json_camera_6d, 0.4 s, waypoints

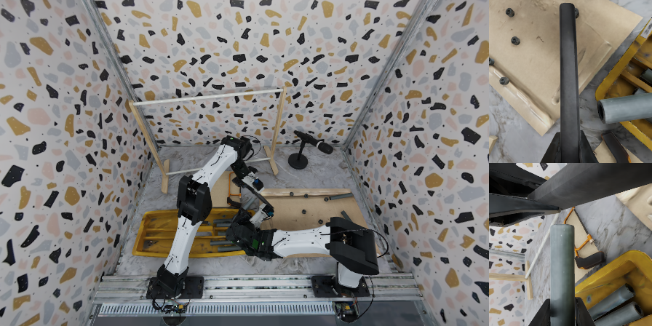R -7 199 825, -19 -44 88, 53 70 47, 19. L 39 116 863, 46 77 45, -75 61 -27, 14. Camera 894, 1 -64 -77
{"right": {"position": [-0.007, 0.199, 0.825], "rotation": [0.824, -0.558, -0.100, 0.534, 0.705, 0.467], "gripper": 0.019}, "left": {"position": [0.039, 0.116, 0.863], "rotation": [0.475, 0.211, -0.854, -0.749, 0.606, -0.267], "gripper": 0.014}}

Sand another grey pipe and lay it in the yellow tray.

{"right": {"position": [-0.019, 0.207, 0.822], "rotation": [0.747, -0.665, -0.010, 0.586, 0.651, 0.483], "gripper": 0.000}, "left": {"position": [-0.006, 0.092, 0.875], "rotation": [0.557, 0.159, -0.815, -0.666, 0.671, -0.325], "gripper": 0.000}}
